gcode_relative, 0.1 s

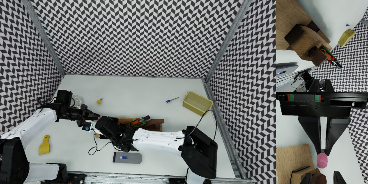R 239 130 170, 67 54 -51, 70 -24 67, 31. L 275 170 149, 23 -79 -57, 69 -28 67, 10. Camera -110 -51 817, 65 2 -76, 4 -100 1

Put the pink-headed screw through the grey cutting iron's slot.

T1 G91 G1 X-0.2 Y-0.4 Z-0.6 A0.3 B-0.1 C0.0 S30.7
T2 G91 G1 X0.4 Y0.0 Z-0.1 A0.0 B0.0 C0.0 S0.0
